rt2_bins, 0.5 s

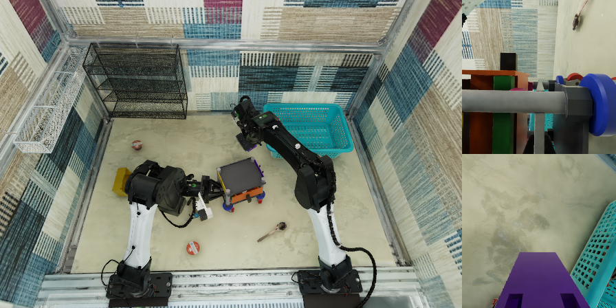R 489 -66 130, 45 2 -89, 49 -84 23, 42. L 299 28 78, -8 -100 0, -1 0 -100, 6. Camera -168 33 982, 57 -3 -82, -2 -100 1

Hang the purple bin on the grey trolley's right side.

0 108 114 152 108 135 193 169 128 128 128 128 128 128 255
